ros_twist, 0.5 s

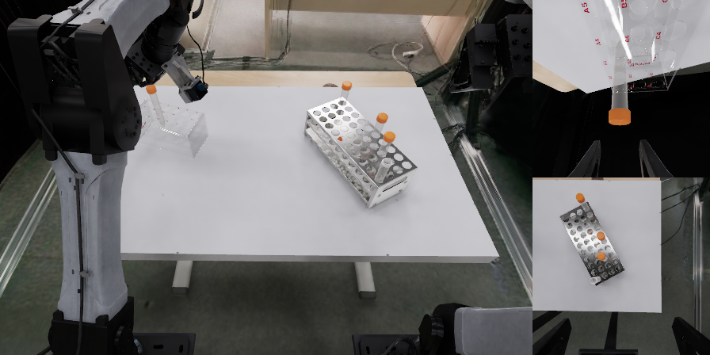R 279 -273 314, 46 2 -89, 2 -100 -1, 95. L 505 265 153, 25 51 -82, -90 44 0, 37. Camera -56 16 567, 59 0 -81, 0 -100 1

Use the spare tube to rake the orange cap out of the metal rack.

right_twist: {linear: {x: 0.000, y: 0.000, z: 0.000}, angular: {x: 0.00, y: 0.00, z: 0.00}}
right_gripper: {position: 0.095}
left_twist: {linear: {x: -0.002, y: -0.003, z: -0.037}, angular: {x: 0.01, y: 0.01, z: 0.00}}
left_gripper: {position: 0.036}
